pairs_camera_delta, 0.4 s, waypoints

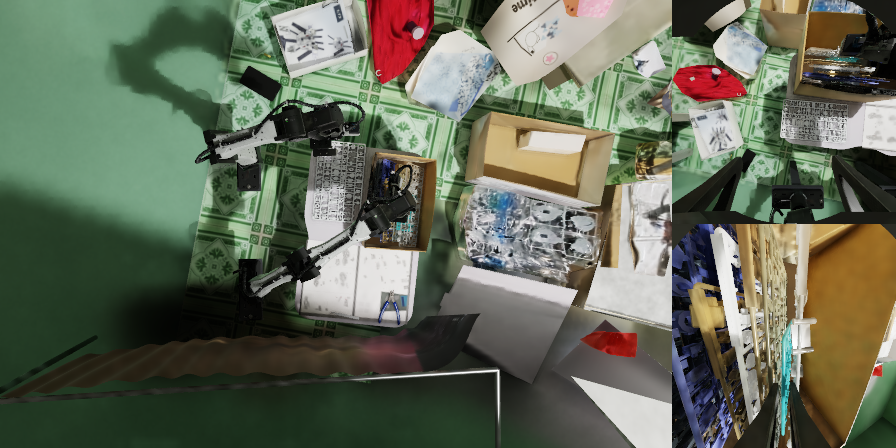R 201 -50 1850, 38 -13 92, 93 10 -36, 12. L -6 -261 1667, 44 -2 90, 1 100 1, 94. Camera 1985, 5 1 -100

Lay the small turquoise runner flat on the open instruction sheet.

R: position x=+5 y=+0 z=+1 rotation rx=+0.4 ry=+0.4 rz=+0.0 grip=-1 | L: position x=+0 y=+0 z=+0
